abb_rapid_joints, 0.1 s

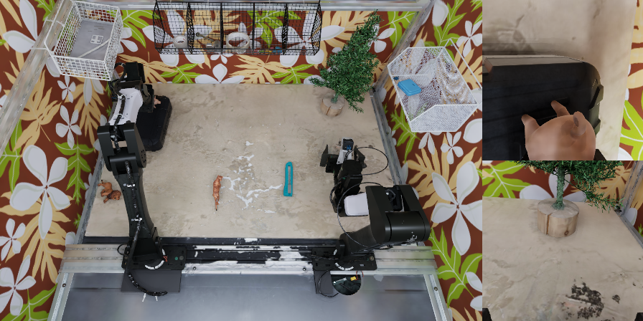R joints 2 85 11 62 12 -3, 355 -325 112, 96 -18 -22, -16 -98 10, 91. L joints 9 135 118 -40 -4 -83, 585 400 97, 53 15 -83, 85 -3 53, 31. Camera -170 25 980, 48 0 -88, 0 -100 0
T_ROB_R: MoveAbsJ [1.6,84.8,10.7,61.8,12.4,-3.2], vmax, fine, tool0;
T_ROB_R: g_MoveTo 90.8;
T_ROB_L: MoveAbsJ [8.7,134.6,118.5,-40.1,-4.3,-83.1], vmax, fine, tool0;
T_ROB_L: g_MoveTo 30.9;

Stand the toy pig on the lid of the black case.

T_ROB_L: MoveAbsJ [8.7,134.6,118.4,-40.0,-4.3,-83.1], vmax, fine, tool0;
T_ROB_L: g_MoveTo 18.9;
